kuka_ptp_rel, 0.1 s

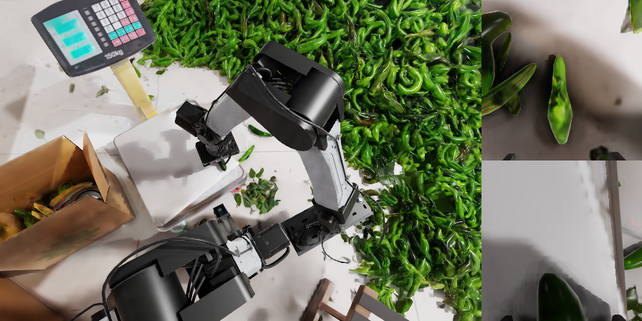R joints 29 119 56 -20 5 33, 307 -98 114, 16 -2 -99, -7 -100 1, 60. L joints -87 125 47 -12 -19 -88, 70 -30 70, 33 2 -94, 1 -100 -2, 59. Camera -1 -19 830, 34 -17 -93, -46 -89 -1

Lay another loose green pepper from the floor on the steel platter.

R: PTP_REL {A1 -0.49, A2 -1.99, A3 0.30, A4 -2.54, A5 -0.17, A6 -1.39}
R: GRIP(62.3)
L: PTP_REL {A1 0.47, A2 2.54, A3 0.46, A4 2.20, A5 0.28, A6 0.73}
L: GRIP(51.2)
